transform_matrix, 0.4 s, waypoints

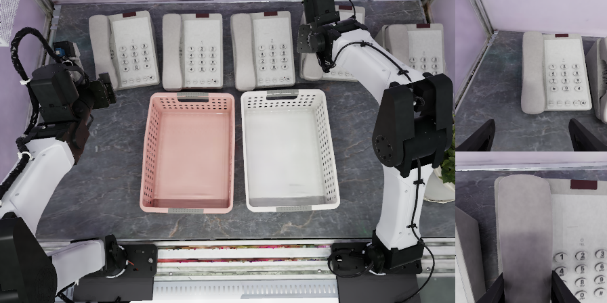R 558 -206 71, 60 -19 -78, -15 -98 12, 44. L 404 354 146, 82 13 -55, 14 -99 -3, 77. Camera 16 28 796, 30 1 -95, -1 -100 -1
right matrix: 0.786 -0.150 0.600 0.558 -0.043 -0.981 -0.189 -0.206 0.617 0.122 -0.777 0.071; gripper: 0.044
left matrix: 0.549 0.140 0.824 0.404 0.056 -0.990 0.131 0.354 0.834 -0.025 -0.551 0.146; gripper: 0.077

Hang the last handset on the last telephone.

right matrix: 0.784 -0.149 0.603 0.559 -0.049 -0.983 -0.179 -0.204 0.619 0.111 -0.778 0.070; gripper: 0.000
left matrix: 0.550 0.141 0.824 0.404 0.057 -0.990 0.131 0.354 0.834 -0.025 -0.552 0.146; gripper: 0.078
